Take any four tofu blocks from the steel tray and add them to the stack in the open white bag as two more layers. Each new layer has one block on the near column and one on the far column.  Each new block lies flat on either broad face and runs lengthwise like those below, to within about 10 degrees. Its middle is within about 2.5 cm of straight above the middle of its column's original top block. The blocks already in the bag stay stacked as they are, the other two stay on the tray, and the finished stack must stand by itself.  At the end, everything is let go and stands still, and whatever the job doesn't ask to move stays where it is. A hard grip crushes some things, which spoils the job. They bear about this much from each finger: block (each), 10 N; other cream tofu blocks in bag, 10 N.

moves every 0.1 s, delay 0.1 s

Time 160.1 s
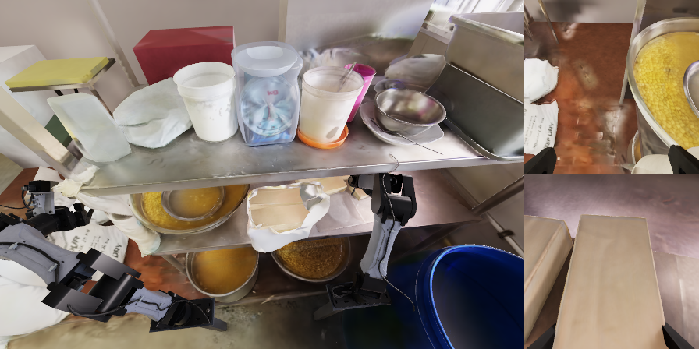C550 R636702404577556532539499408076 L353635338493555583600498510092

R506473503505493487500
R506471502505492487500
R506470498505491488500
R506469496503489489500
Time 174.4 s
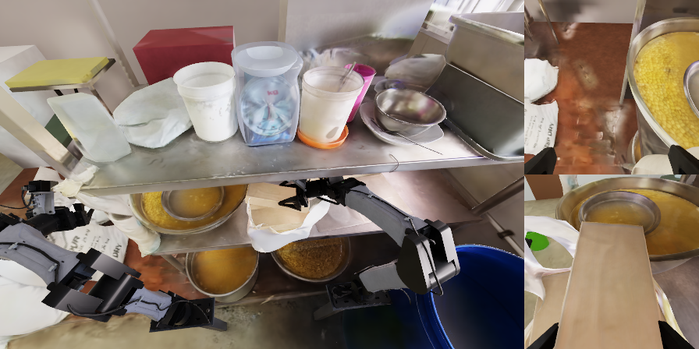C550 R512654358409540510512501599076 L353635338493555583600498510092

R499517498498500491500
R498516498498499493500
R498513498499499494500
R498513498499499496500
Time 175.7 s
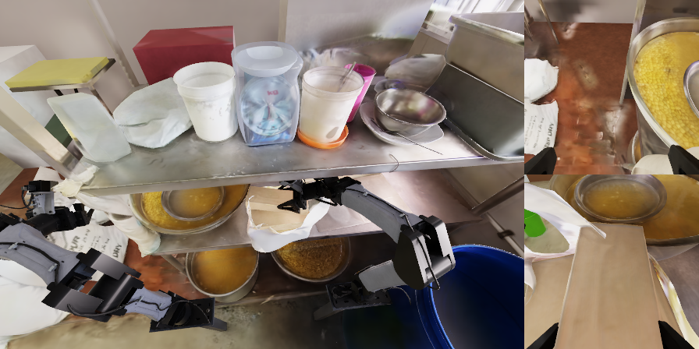C550 R512660358413548510512500599076 L353635338493555583600498510092

R501508498
R501508498
R501507498
R501507498
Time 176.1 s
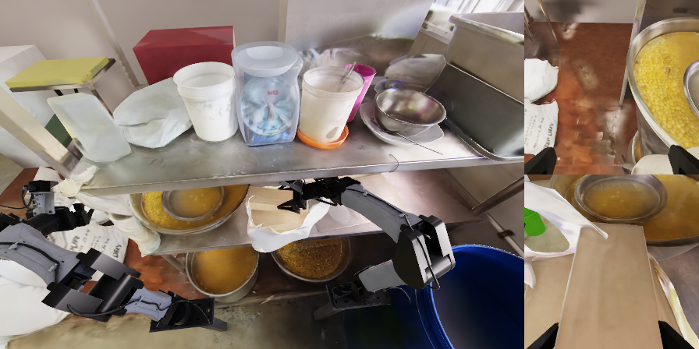C550 R512660358413548510511499599076 L353635338493555583600498510092

R501507498497501499500
R501507498497501499500
R501507498497501499500
R501506498497501499500
R501506498497501499500
R501506498
R501506498
R501505498
R501505498
R502504498497501499500
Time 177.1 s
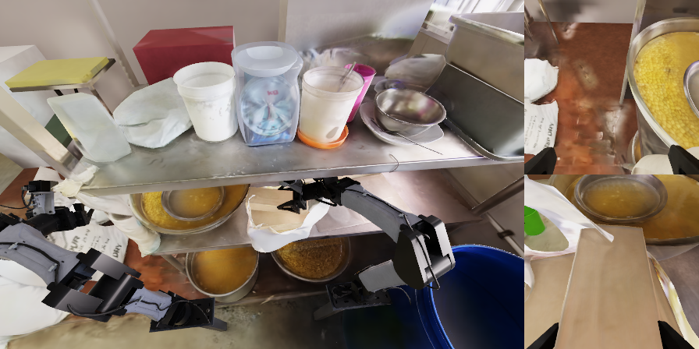C550 R512660358413548510511499599076 L353635338493555583600498510092

R502504498497500499500
R501504498497500499500
R501504498497500499500
R501504498
R501504498
R501504498
R501503498
R501503498
R501503498
R501503498
R501502499
R501502499
R501502499
R501502499
R501502499
R501501499
R501501499
R501501498
R501501498
R501501498
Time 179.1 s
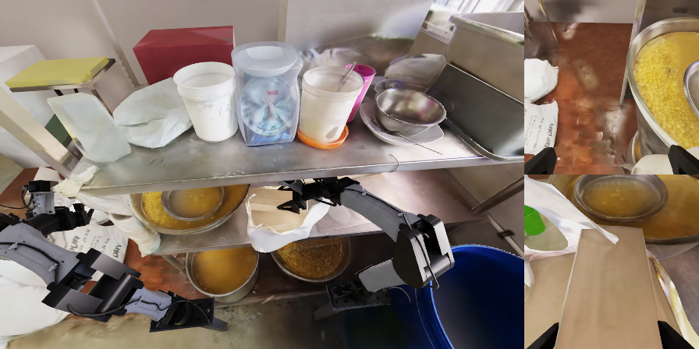C550 R512661358413549510511499599076 L353635338493555583600498510092

R501501499499500500516
R501501498499500500516
R502502501500501499510
R502502505502503498500
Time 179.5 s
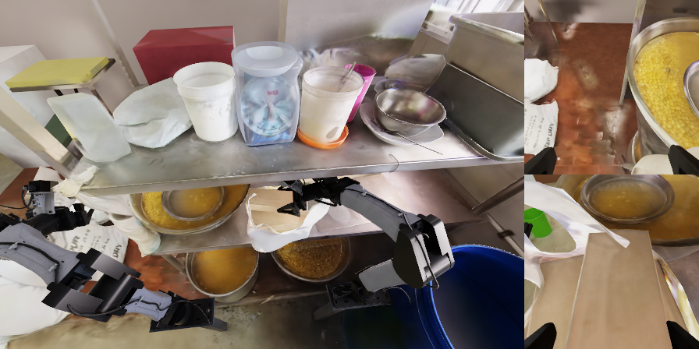C550 R511660357412547507509502600091 L353635338493555583600498510092

R502503506502503498500
R502502505502503498500
R503501504505503500500
R504499503508503502500
R509494499514504504500
R512488495517504506500
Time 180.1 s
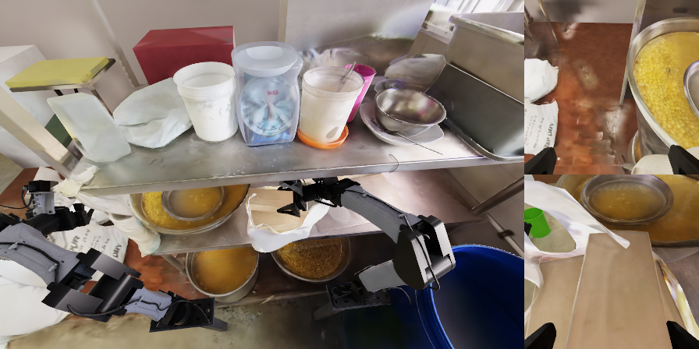C550 R512660356411545509509497600091 L353635338493555583600498510092

R525490489520506503500
R534491486522508500500
R532492487521507498500
R533494487520508496500
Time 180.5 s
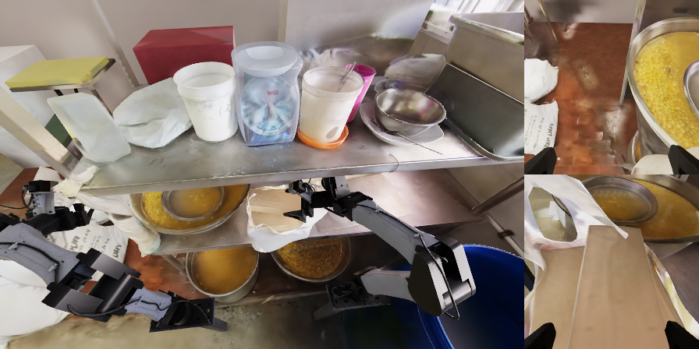C550 R521661352412542523518485597092 L353635338493555583600498510092

R535494489520510494500
R534491489520510494500
R529486497518509495500
R523484506514507495500
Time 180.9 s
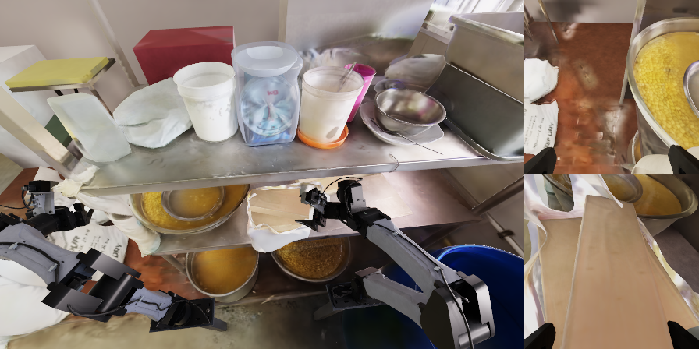C550 R532663348418544536528476593092 L353635338493555583600498510092

R516484519512508496500
R510480528513509497500
R506475535515510498500
R507472542516512498500
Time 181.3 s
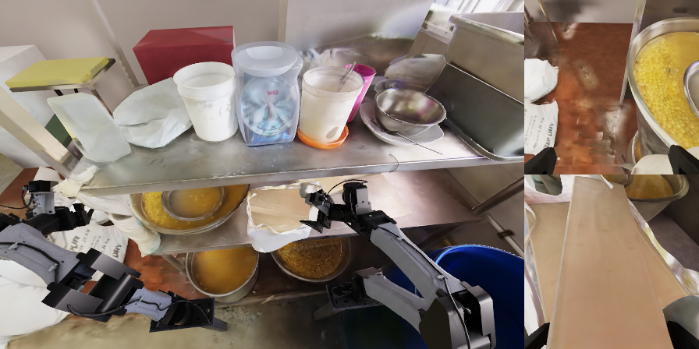C550 R535666349421548539533479592092 L353635338493555583600498510092

R509470549518514498500
R512469553519516497500
R513468557521518496500
R515466559523519494500
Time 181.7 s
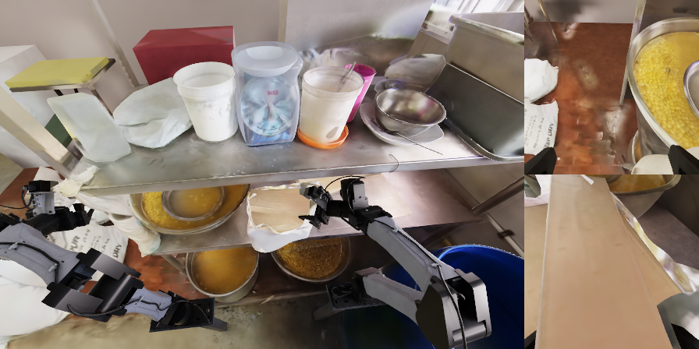C550 R535666354423550541539485591092 L353635338493555583600498510092

R516465562523519494500
R516465562523518494500
R514466553523515495500
R513466543523512495500
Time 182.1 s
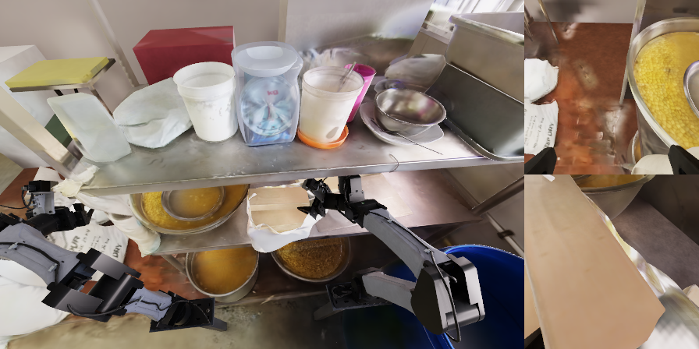C550 R536666364429551549547483586092 L353635338493555583600498510092

R513466525522510496500
R513466512521509496500
R517464497518514498500
R519463486515516501500
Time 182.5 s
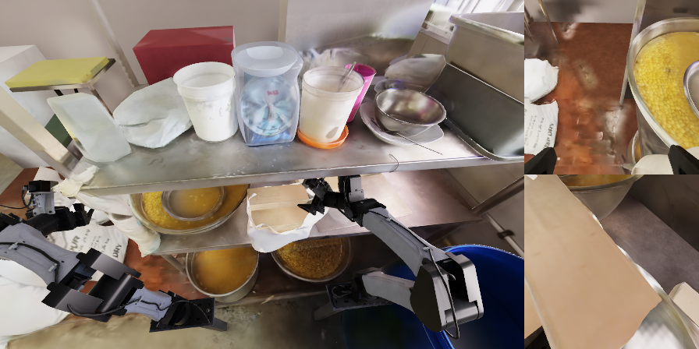C550 R539665365434551555552478582092 L353635338493555583600498510092

R514464485512514503500
R509464486509512505500
R508467488508512506500
R508469488507512506500
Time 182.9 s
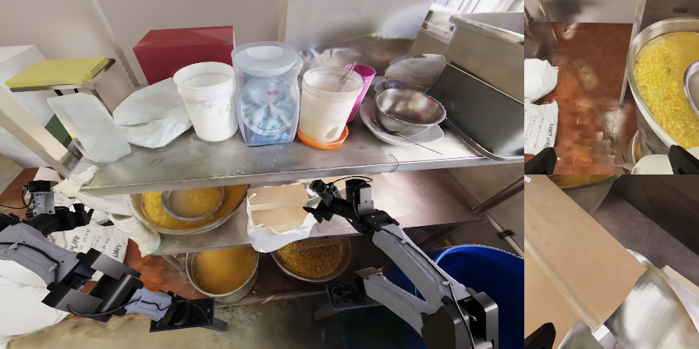C550 R543662358441551563563480575092 L353635338493555583600498510092

R507469490508510506500
R505469496509508505500
R505471498510507505500
R503470499511507505500
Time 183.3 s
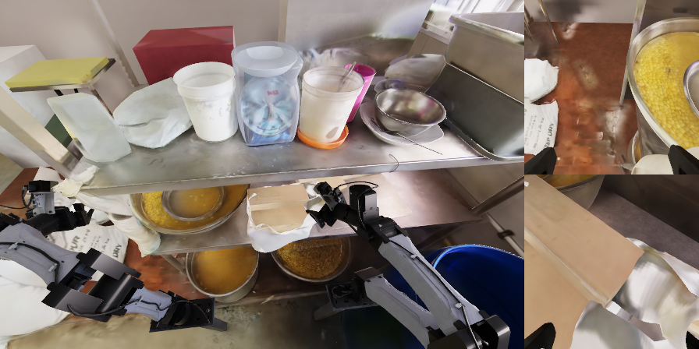C550 R546661354446552566570486570092 L353635338493555583600498510092

R503467498512506506500
R503466499512506506500
R503466499512506506500
R502467500512506506500
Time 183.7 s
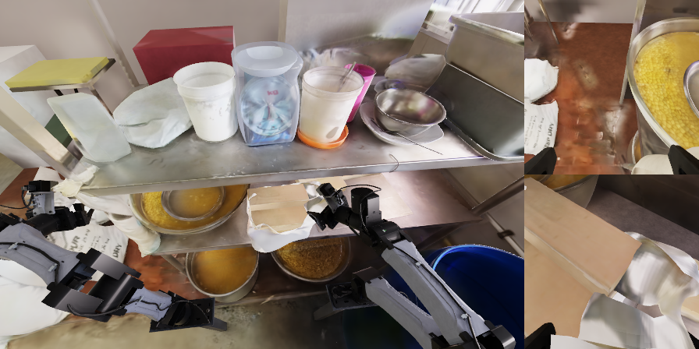C550 R547660351447552567574489566092 L353635338493555583600498510092

R501468502512504505500
R501469505513503504500
R500469506514501503500
R499468507515501502500
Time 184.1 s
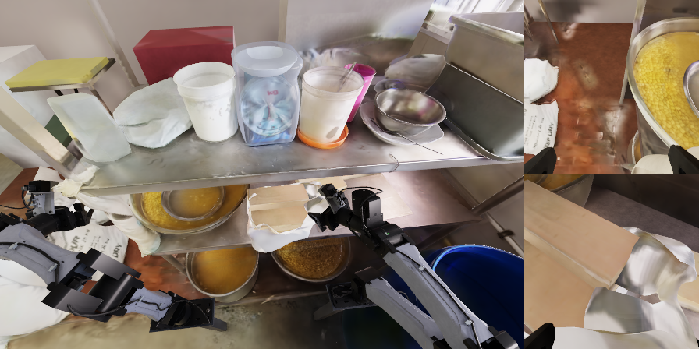C550 R547660350449553568577493564092 L353635338493555583600498510092

R499468507515501502500
R499467507516500502500
R499468507515500502500
R498472508513500502500
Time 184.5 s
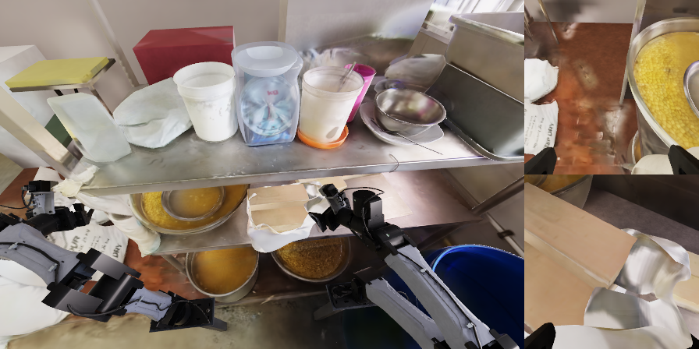C550 R548658349449550570577491563092 L353635338493555583600498510092

R497476509511500502500
R497479509510499502500
R498482507508499501500
R499486505506499501500
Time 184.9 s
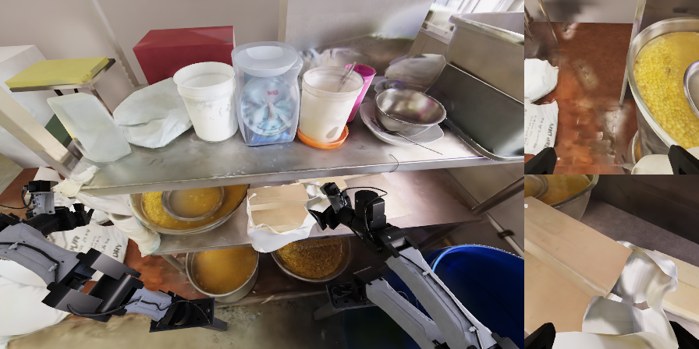C550 R547655351449546572578489562092 L353635338493555583600498510092

R499490503504500500500
R500493502
R500497501
hold
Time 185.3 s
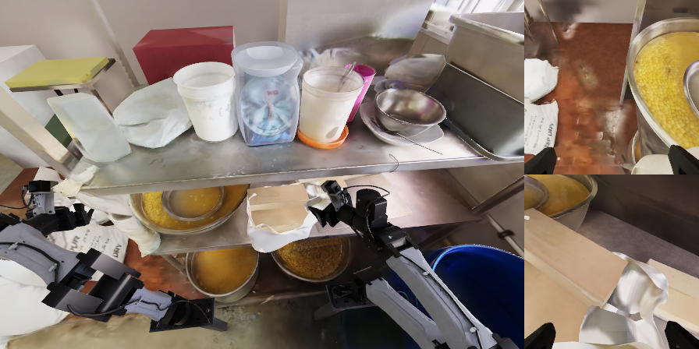C550 R547652352448542574578487562092 L353635338493555583600498510092

hold
hold
hold
hold
hold
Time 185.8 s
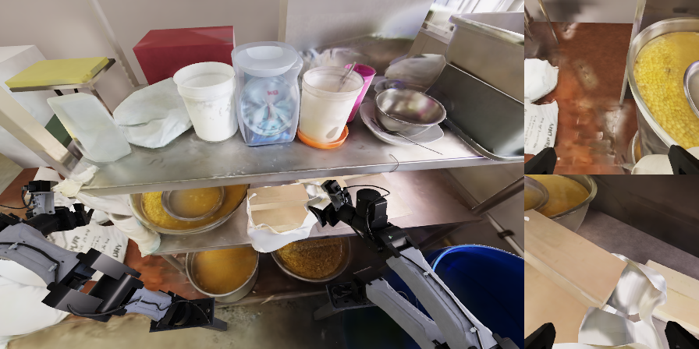C550 R547652352448542575578486562092 L353635338493555583600498510092

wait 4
R508506506497500502500
R515510512494500504500
R525514518493500506500
R526517521492497507500
R518513516495494506500
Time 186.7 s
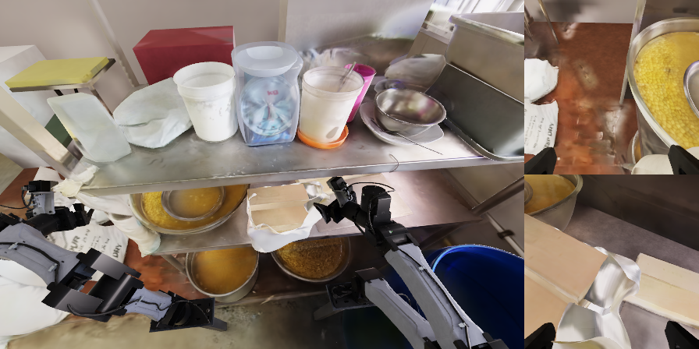C550 R556656358452546575582492557092 L353635338493555583600498510092

R516510515498491506500
R517508516500490506500
R523507519501491506500
R514504513502492505500
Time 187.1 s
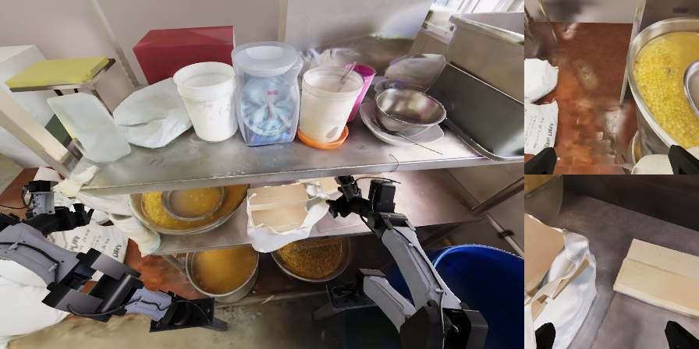C550 R565662365450549571581500558092 L353635338493555583600498510092

R513505512504490504500
R516507513505489504500
R525512519504490504500
R517510513504492503500
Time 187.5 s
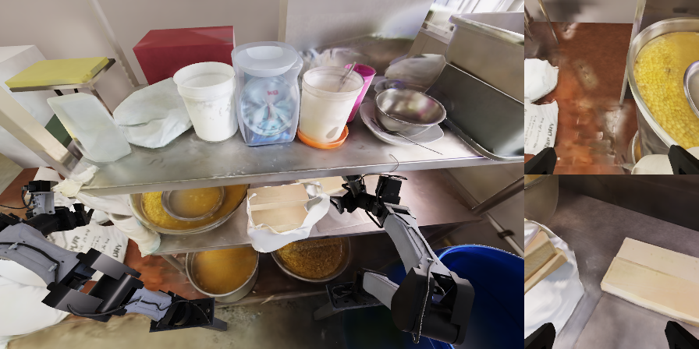C550 R571666370446548569579501561092 L353635338493555583600498510092

R515509512505491503500
R517509513506490504500
R525516519505490505500
R518513512504492505500
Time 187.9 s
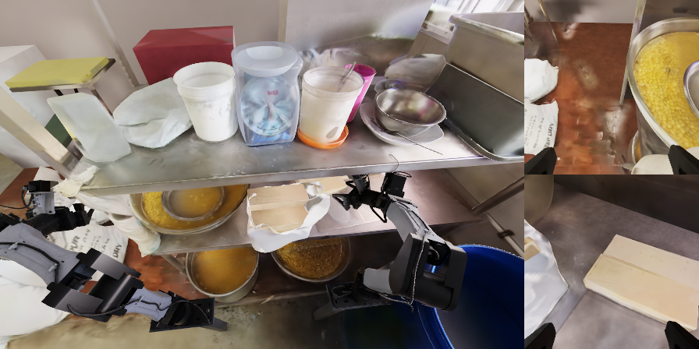C550 R578670376442546567576500565092 L353635338493555583600498510092

R515513510505491505500
R516512512505491506500
R524518518505491507500
R517516510503493507500
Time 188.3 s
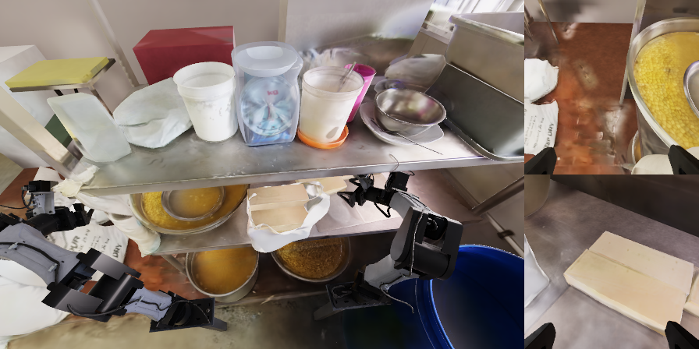C550 R587676384438544565572498570092 L353635338493555583600498510092

R514517508503493508500
R514516509503493509500
R520521513502493510500
R521526514500494511500
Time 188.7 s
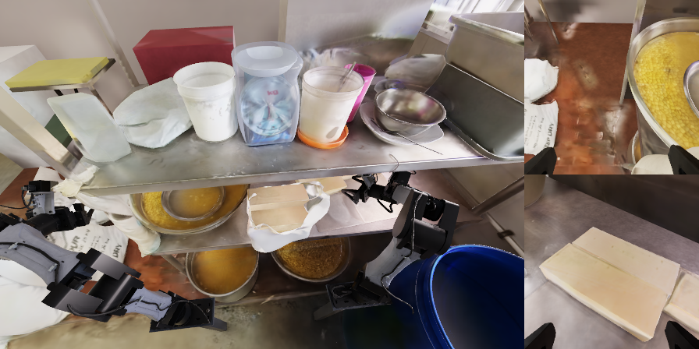C550 R593681390435540564569495573092 L353635338493555583600498510092

R518526512499493512500
R512522507498494512500
R509520505497495512500
R505518501495496512500
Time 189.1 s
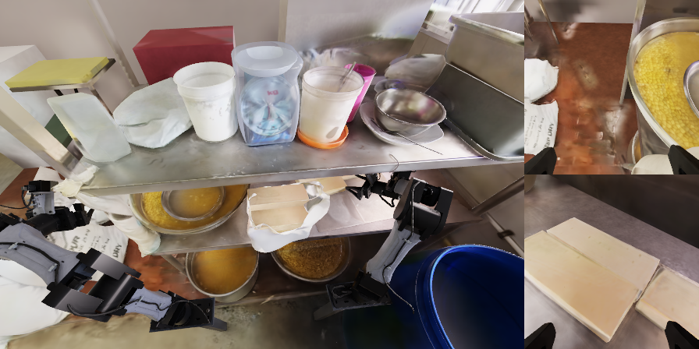C550 R601688400432537563565491576092 L353635338493555583600498510092

R504516501495496512500
R501514496494497513500
R499513494492497512500
R498511494491498512500
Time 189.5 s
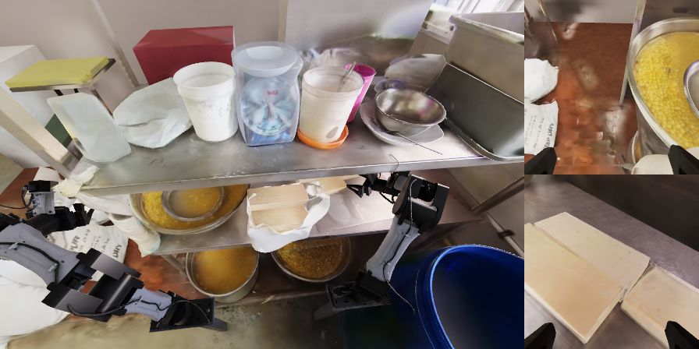C550 R604691405430537562562489577092 L353635338493555583600498510092

R498510495491498511500
R496512494491499511500
R495513491490499511500
R495513491489499511500
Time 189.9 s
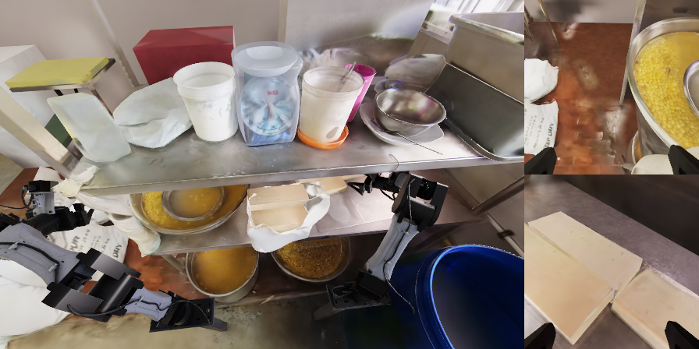C550 R606690408430537561562488578092 L353635338493555583600498510092

R494512493489499510500
R493512493488499509500
R491514491488500509500
R490516489488499509500
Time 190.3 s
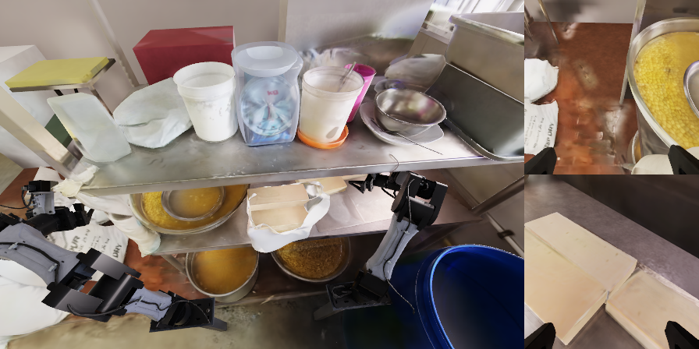C550 R607689410430538561562488578092 L353635338493555583600498510092

R489517487489499510500
R490516487489499510500
R490516487490499510500
R491516488490499510500
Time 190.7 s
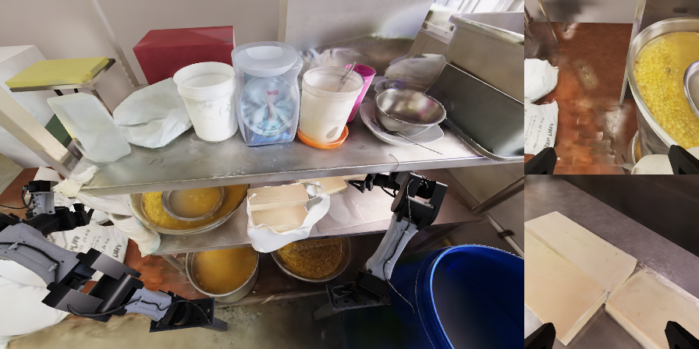C550 R607689409430539560562490578092 L353635338493555583600498510092

R491514489491500509500
R492508490493500508500
R494502493496500506500
R495500494497500505500
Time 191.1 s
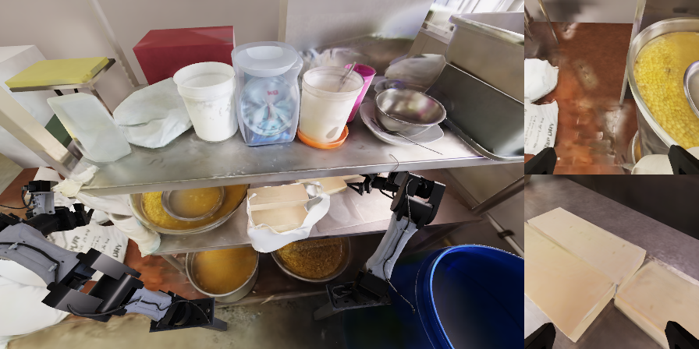C550 R605693408429540558562497578092 L353635338493555583600498510092

R496501495498500504500
R497501496498500503500
R499500498
hold
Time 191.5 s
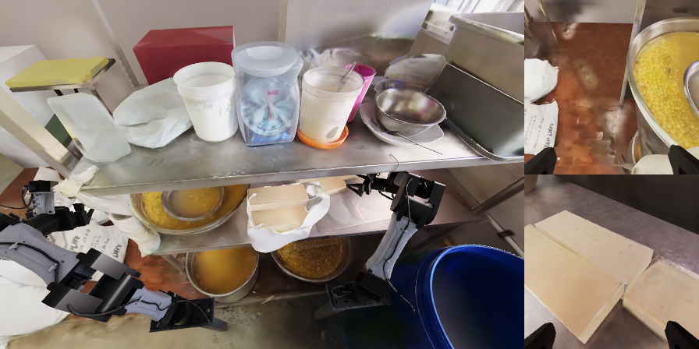C550 R604693406427538557562500579092 L353635338493555583600498510092

hold
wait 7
R495512499
R488525498501499499500
R480533496
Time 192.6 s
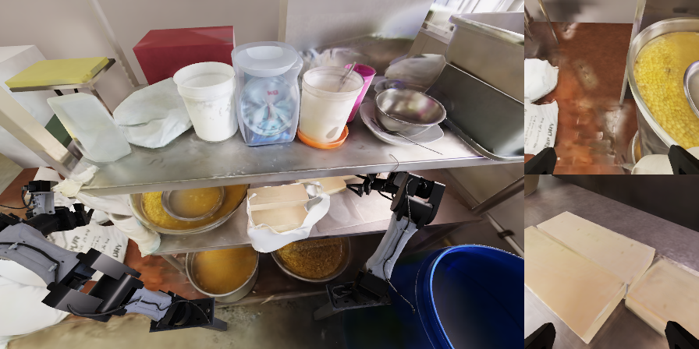C550 R603696405426538556562505578092 L353635338493555583600498510092

R476533499503498498500
R474521500505499497500
R476510500506500496500
R481501496506500495500
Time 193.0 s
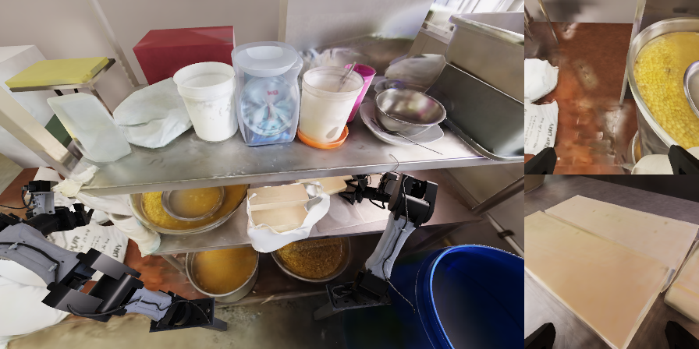C550 R595705401424538553560508579092 L353635338493555583600498510092

R484492492506501495500
R484492485504501496500
R483491481503500496500
R482491479502499496500
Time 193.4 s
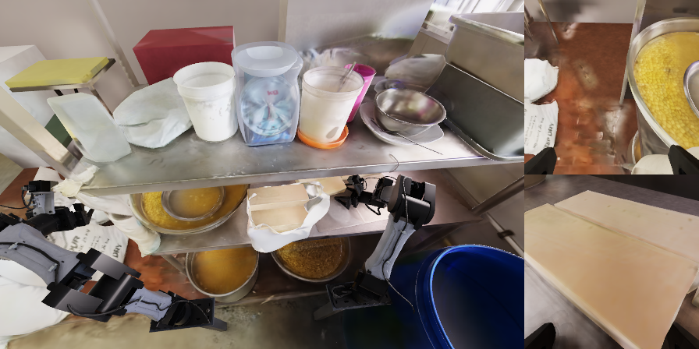C550 R590706395426538556561505579092 L353635338493555583600498510092

R481490479503499497500
R480491477503499497500
R480491476503499497500
R480491477503498497500
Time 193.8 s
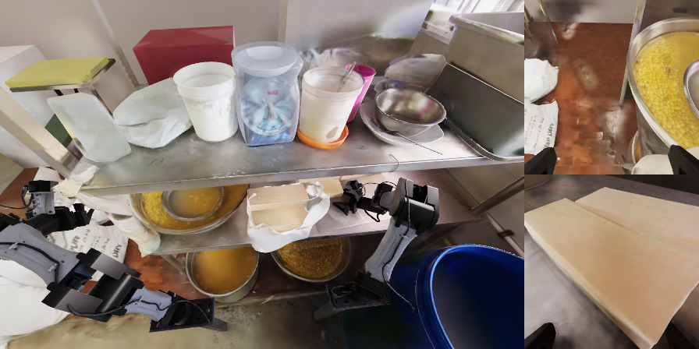C550 R587706388426538556562505578092 L353635338493555583600498510092

R481490478504498497500
R481491478505498497500
R480491477505498497500
R485491485505498498500
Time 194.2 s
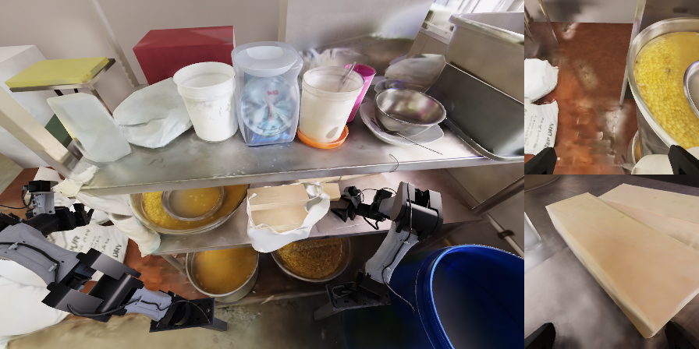C550 R582706380427539556562505578092 L353635338493555583600498510092

R490490494505498498500
R499490503505498497500
R506490505505498498500
R514488505505498498500
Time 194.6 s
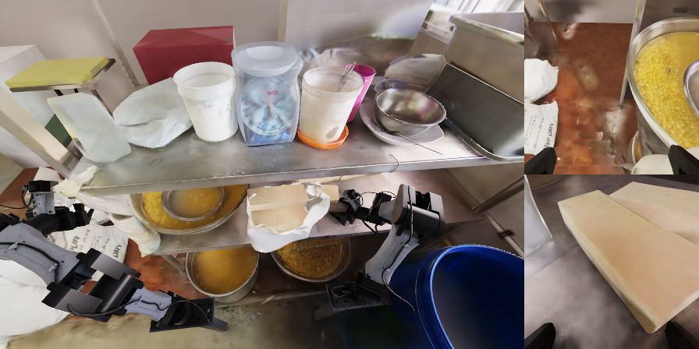C550 R581706377427539556562506578092 L353635338493555583600498510092

R521486506505498498500
R520476505505498497500
R515469501503498498500
R504469502505494501500
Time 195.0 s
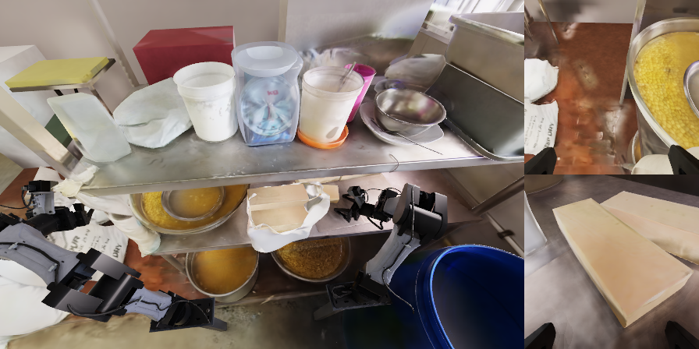C550 R586701379426539556562505579092 L353635338493555583600498510092

R500468507508492504500
R495472515512488506500
R489481519511486509500
R478492520508484508500
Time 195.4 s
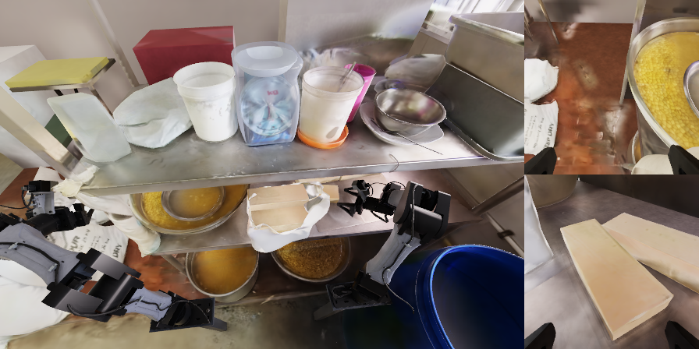C550 R587694383421532553556502583092 L353635338493555583600498510092

R466495518505482507500
R457492517503480502500
R458491517501481498500
R468494509500486497500
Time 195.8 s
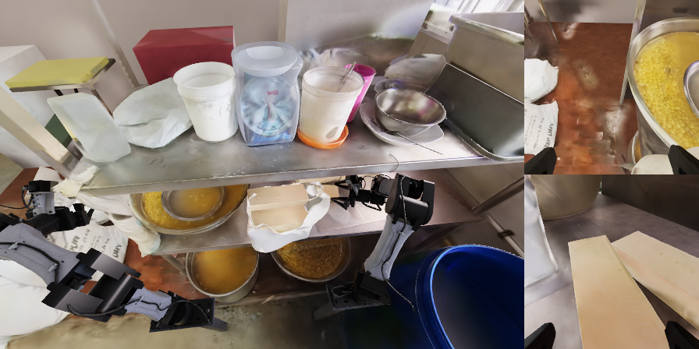C550 R577693390411526538540502592092 L353635338493555583600498510092

R472498504498489494500
R476504501497490492500
R477506503497490491500
R479506504497491491500
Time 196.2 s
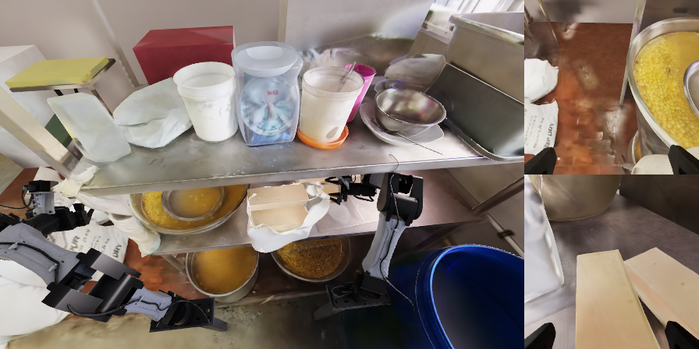C550 R567691393408529526528501596092 L353635338493555583600498510092

R487507501498494492500
R490508500498495493500
R492508500498495493500
R490507502499495493500
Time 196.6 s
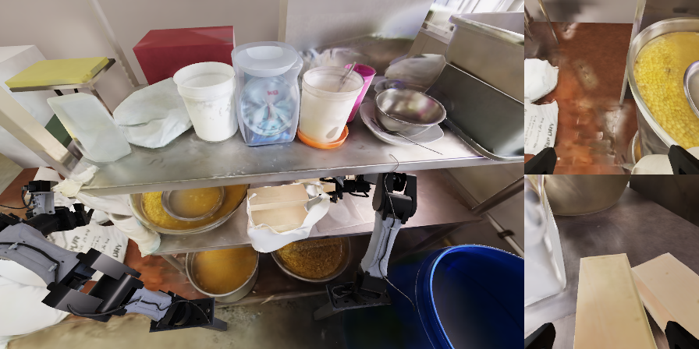C550 R563691394408533522523501597092 L353635338493555583600498510092

R489507501499494493500
R489507501499495493500
R490507501499495493500
R492507501499496493500
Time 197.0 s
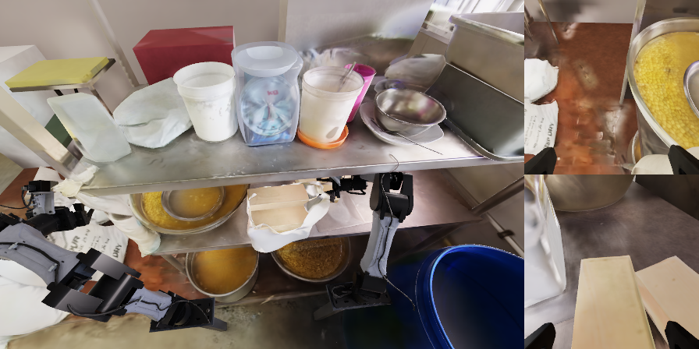C550 R560692394409537517519501598092 L353635338493555583600498510092

R495506501499497494500
R498506500499498496500
R499505500499498496500
R499505500499498497500
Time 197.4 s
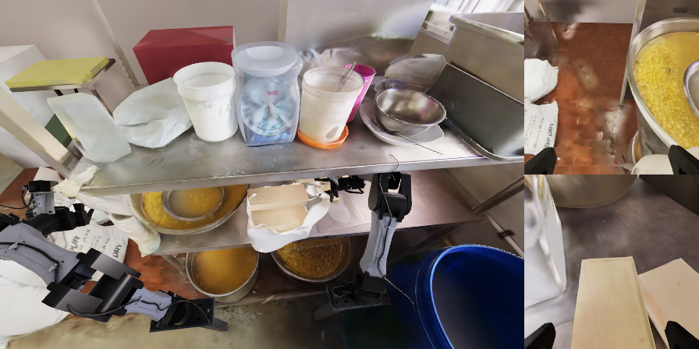C550 R559692394409539516517501598092 L353635338493555583600498510092

R499504500499498497500
R499502499
hold
hold
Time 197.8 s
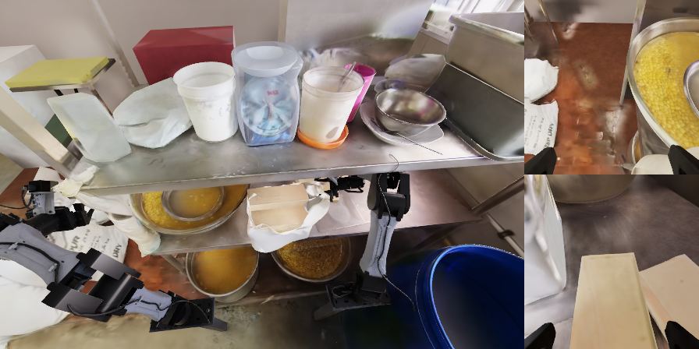C550 R559693394410541514516502599092 L353635338493555583600498510092

hold
hold
hold
hold
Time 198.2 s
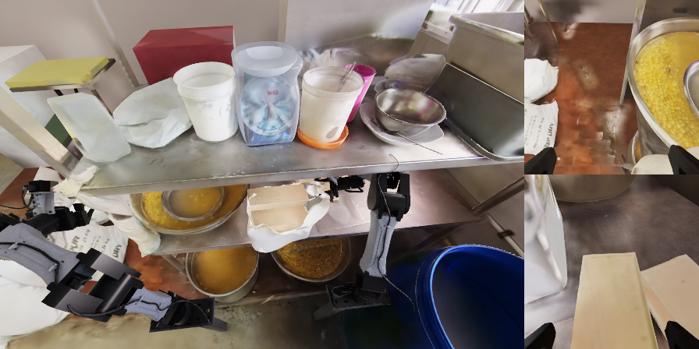C550 R559693394410542514516501599092 L353635338493555583600498510092

hold
R500503500500500499500
R501506500500500497500
R502509500499499496500
R503512500499499495500
R503513500499499494500
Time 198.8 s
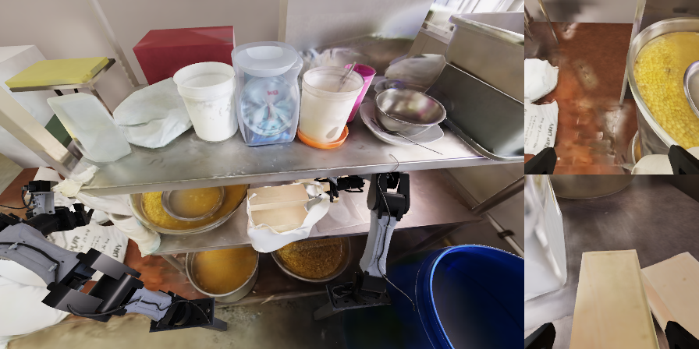C550 R559695394411543513515501599092 L353635338493555583600498510092

R503513499499499493500
R503512500499498493500
R503512500500498493500
R503510500500499495500
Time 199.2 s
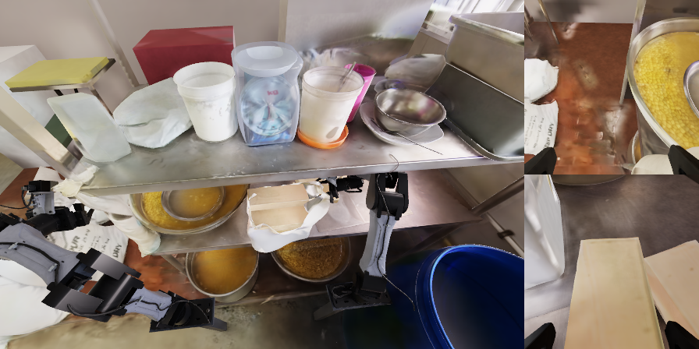C550 R560698394413549511514501599092 L353635338493555583600498510092

R503509499499499495500
R502510499499499495500
R502510499499499495500
R502509499500499495500
